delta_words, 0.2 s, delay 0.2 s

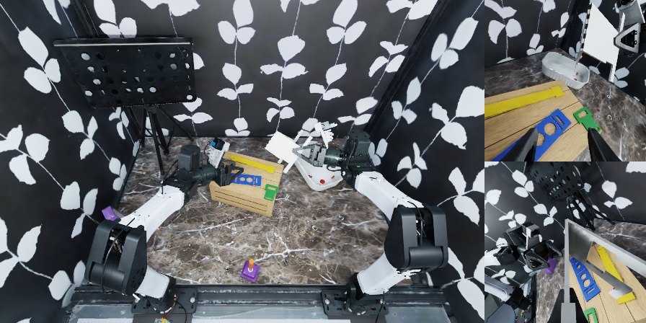R 189 582 519, -96 7 28, 26 64 72, 4. L -16 638 491, 84 29 46, 54 -36 -76, 50. Camera 871, 1 78 63, 100 -1 0

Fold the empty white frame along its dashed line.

R right 12 down 8 tipaway 29 cw 2 tipright 12 close 4 L left 26 down 43 away 12 tipaway 5 cw 25 tipleft 19 open 12
